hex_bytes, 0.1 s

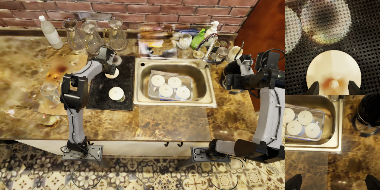R 445 657 411, 1 88 48, 100 -1 0, 92. L -188 913 659, 11 87 48, 98 0 -22, 43. Camera 964, 2 89 46, 100 -2 0

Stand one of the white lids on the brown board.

8008008008008008000007F97FF8128008008008DC
